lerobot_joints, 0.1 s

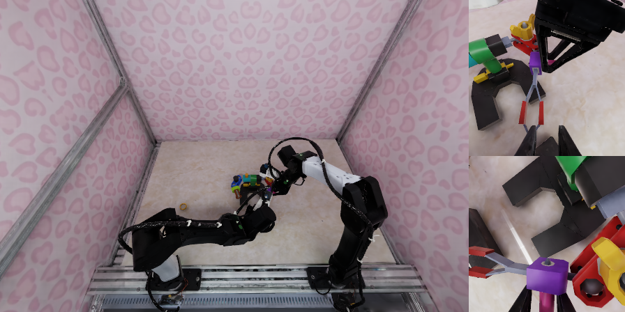R joints 22 105 81 -57 -21 -33, 321 -105 98, -2 39 -92, 84 -50 -23, 23. L joints -69 91 48 3 -31 -23, 230 -50 118, 71 -41 -57, -50 -86 0, 22. Camera -133 67 872, 66 0 -75, -1 -100 -1
{"right_j1.pos": 22.5, "right_j2.pos": 105.4, "right_j3.pos": 81.1, "right_j4.pos": -56.9, "right_j5.pos": -21.1, "right_j6.pos": -33.1, "right_grip.pos": 25, "left_j1.pos": -68.8, "left_j2.pos": 91.4, "left_j3.pos": 48.4, "left_j4.pos": 2.7, "left_j5.pos": -31.2, "left_j6.pos": -23.0, "left_grip.pos": 24}

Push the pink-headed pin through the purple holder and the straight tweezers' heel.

{"right_j1.pos": 22.2, "right_j2.pos": 105.5, "right_j3.pos": 81.2, "right_j4.pos": -59.2, "right_j5.pos": -19.5, "right_j6.pos": -33.0, "right_grip.pos": 25, "left_j1.pos": -68.8, "left_j2.pos": 91.4, "left_j3.pos": 48.4, "left_j4.pos": 2.7, "left_j5.pos": -31.2, "left_j6.pos": -23.0, "left_grip.pos": 24}
